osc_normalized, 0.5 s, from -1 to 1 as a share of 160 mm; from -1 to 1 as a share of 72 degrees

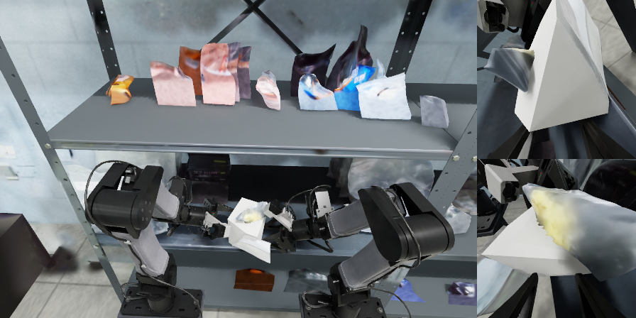R 194 -40 56, 21 86 -46, 98 -22 3, 55. L 234 71 65, 26 -87 -41, -53 23 -82, 61. Camera -356 14 727, 81 4 -58, 5 -100 0

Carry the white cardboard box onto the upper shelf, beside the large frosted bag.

[-0.245, -0.002, 0.347, 0.067, -0.043, 0.042, -0.18, -0.283, -0.030, 0.402, -0.020, -0.052, 0.005, -0.34]
